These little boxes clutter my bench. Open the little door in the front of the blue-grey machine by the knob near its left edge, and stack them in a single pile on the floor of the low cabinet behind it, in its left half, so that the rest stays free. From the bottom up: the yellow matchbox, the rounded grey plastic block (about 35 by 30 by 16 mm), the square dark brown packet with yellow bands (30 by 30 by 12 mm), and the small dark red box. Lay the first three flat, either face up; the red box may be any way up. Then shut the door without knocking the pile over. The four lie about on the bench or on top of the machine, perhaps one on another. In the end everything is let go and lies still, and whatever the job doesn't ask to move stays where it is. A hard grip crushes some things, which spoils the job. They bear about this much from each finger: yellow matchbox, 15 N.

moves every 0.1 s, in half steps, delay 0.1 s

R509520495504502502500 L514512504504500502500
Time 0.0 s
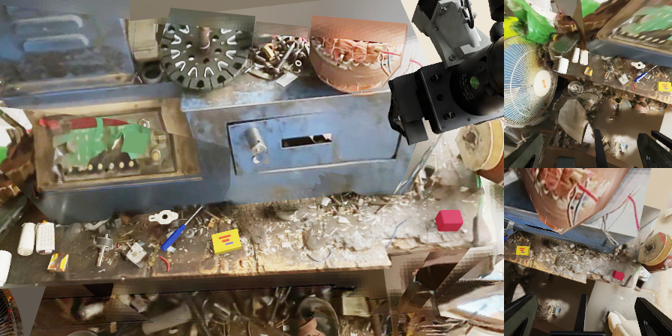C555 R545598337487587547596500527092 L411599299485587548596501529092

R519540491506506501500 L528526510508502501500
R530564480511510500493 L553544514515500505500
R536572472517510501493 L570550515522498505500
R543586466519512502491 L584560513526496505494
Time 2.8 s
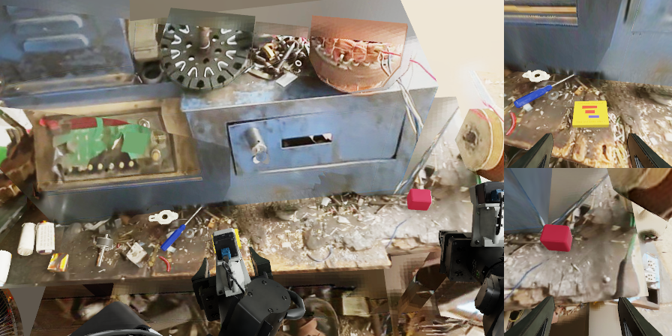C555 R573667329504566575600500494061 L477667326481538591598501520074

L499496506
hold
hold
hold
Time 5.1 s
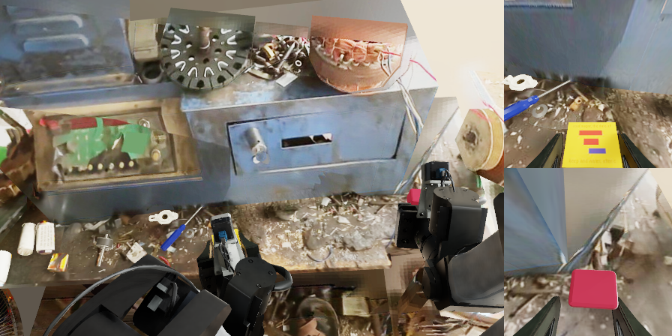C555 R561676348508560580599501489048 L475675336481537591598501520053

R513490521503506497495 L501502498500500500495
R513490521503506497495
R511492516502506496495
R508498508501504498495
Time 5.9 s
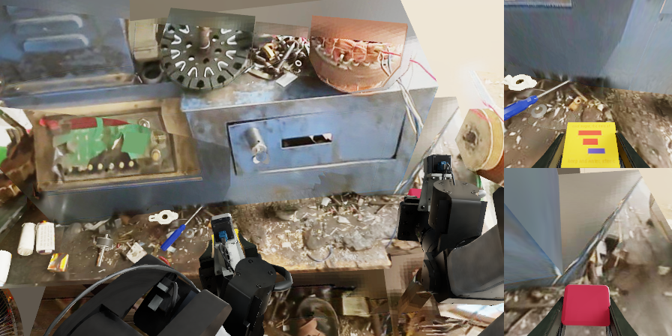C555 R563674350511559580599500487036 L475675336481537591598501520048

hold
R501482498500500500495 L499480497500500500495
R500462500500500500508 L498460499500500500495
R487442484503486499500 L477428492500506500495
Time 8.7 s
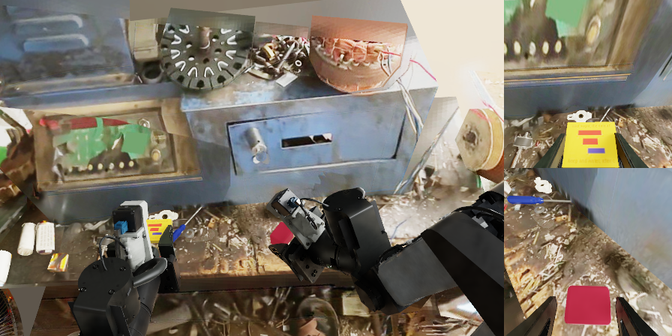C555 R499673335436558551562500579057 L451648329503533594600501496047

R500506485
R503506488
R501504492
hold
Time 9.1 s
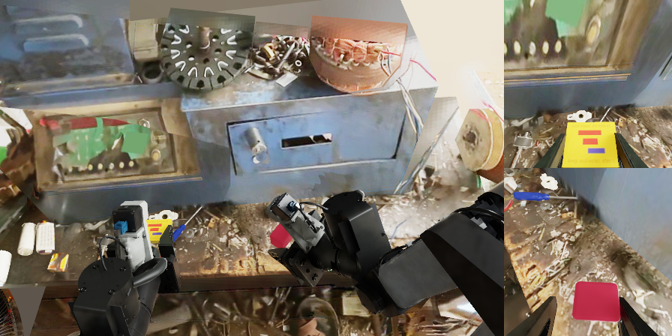C555 R499674333435559549560500580057 L451648329503534594600501496047

hold
hold
hold
R509478495
R516460489
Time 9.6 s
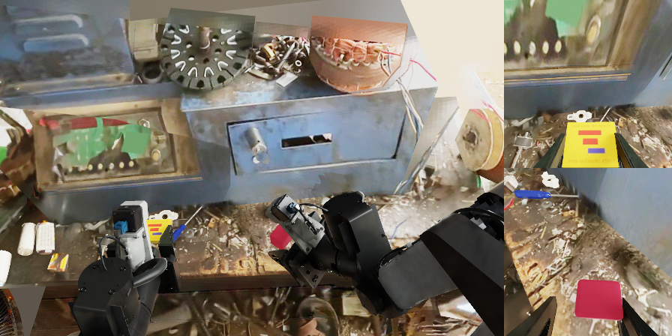C555 R499674332436560548560501580057 L451648329503534594600501496047

R523428488
R526408491505500504500
R517388501508514506500
R503370514513526506500
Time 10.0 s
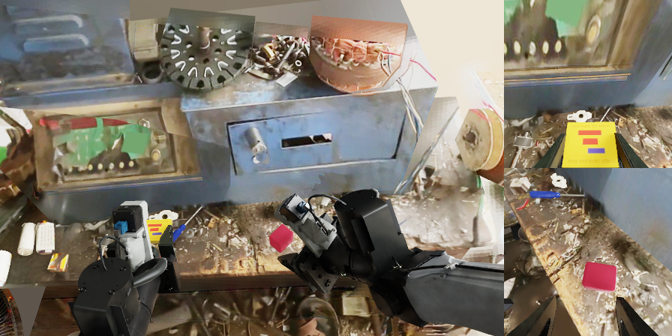C555 R504665326437563545560503580057 L451648329503534594600501496047

R486368533515546506500
R481380544513562506500
R487398549507578505500
R496402555505588504500
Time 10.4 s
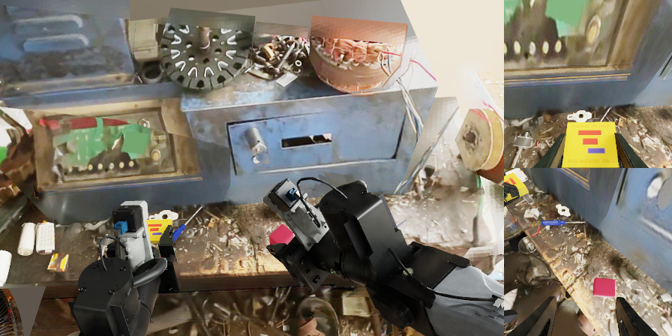C555 R497648326448562559574499567057 L451648329503534594600501496047

R496392559508598506496
R494388559510604507500
R497384557514606508500
R497380557519604512500
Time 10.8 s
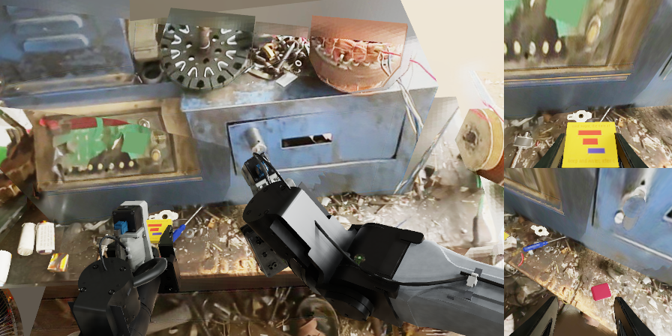C555 R494638329476567570593494537054 L451648329503534594600501496047

R499404572523592517500
R497428582526578520500
R507464575520554515500
R513482565517534512500
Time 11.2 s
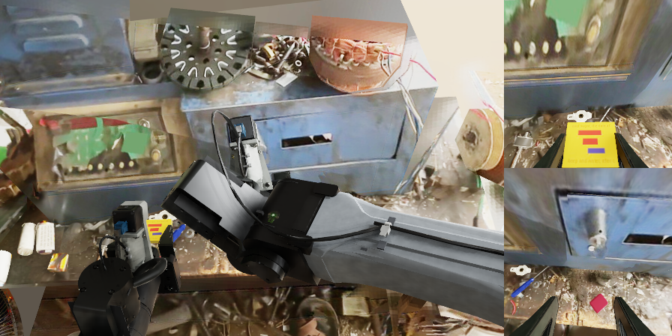C555 R491631339502563578600496501054 L451648329503534594600501496047

R517482547514522508500
R513478530512516503500
R509484519509512500500
R507484518508510501500
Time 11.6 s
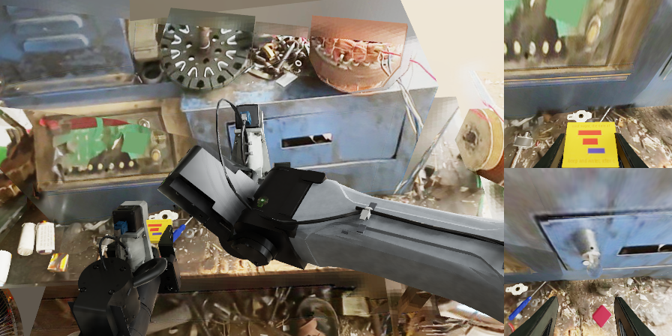C555 R492631341504561579600498497054 L451648329503534594600501496047

R507482518508510501500
R507482518508510501500
R506482516506508501500
R502484512506506502500
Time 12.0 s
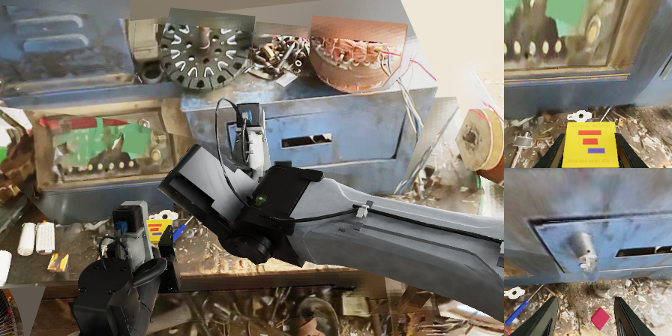C555 R493630343506559580600497494054 L451648329503534594600501496047

R501488507
R501496503
hold
hold
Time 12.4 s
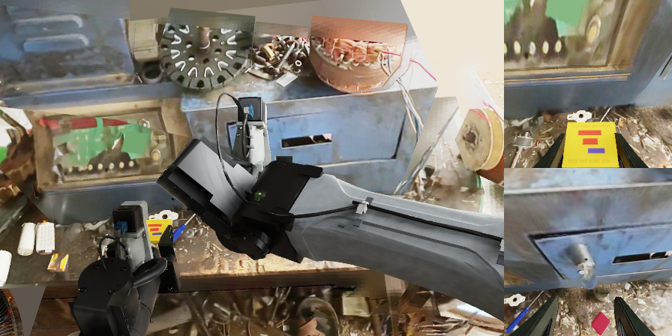C555 R493628343507558581600498492054 L451648329503534594600501496047

hold
R502508516500500500495
R504518530500500500495
R508526536498498499495
R510536533494494493500
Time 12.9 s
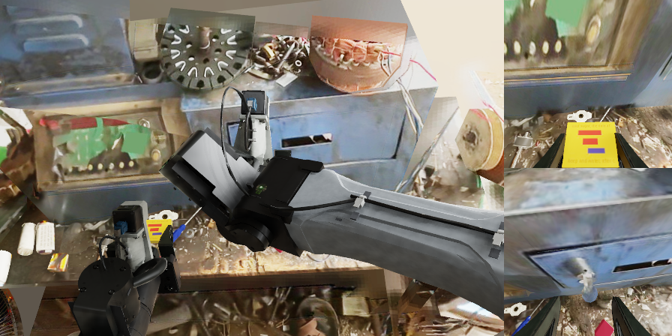C555 R493628349508556583599503489048 L451648329503534594600501496047

R507536514491492492500
R505538498490492489500
R500532489491492492500
R500528489492492492500
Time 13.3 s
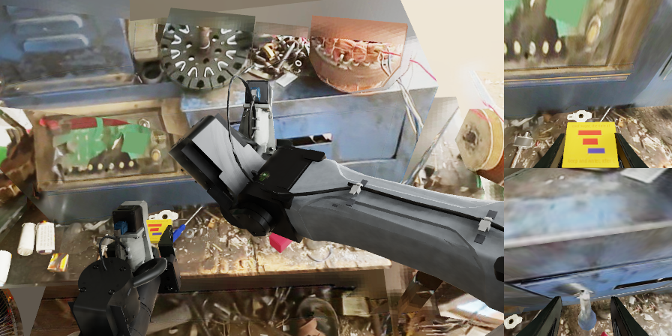C555 R494629352508556583599502489047 L451648329503534594600501496047

R502528490492492492495
R501528492492492492495
R501526492493494495490
R502518494495496496490
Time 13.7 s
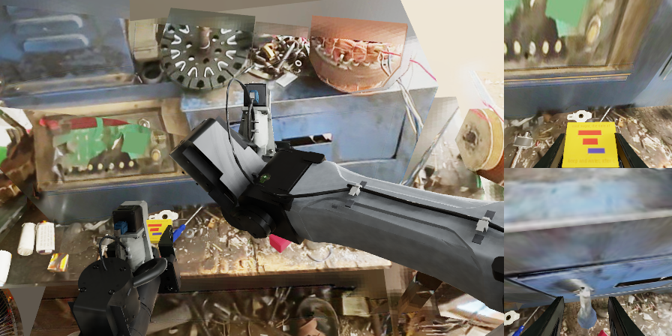C555 R494631351507557582600500492039 L451648329503534594600501496047

R502514494496498498490
R504514495497498497490
R503510497498500499490
R501504498498500499490
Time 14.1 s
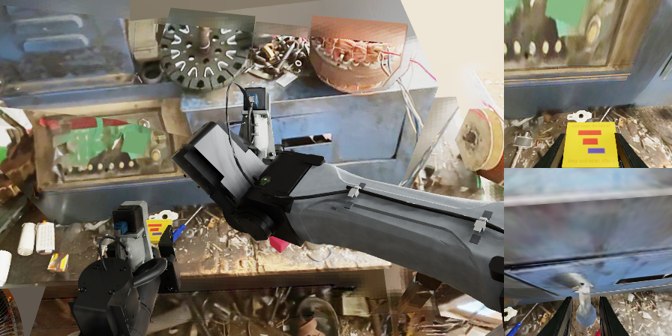C555 R494633351507558581600499493023 L451648329503534594600501496047

R500500500500500500491
R502500501500500500495
hold
hold
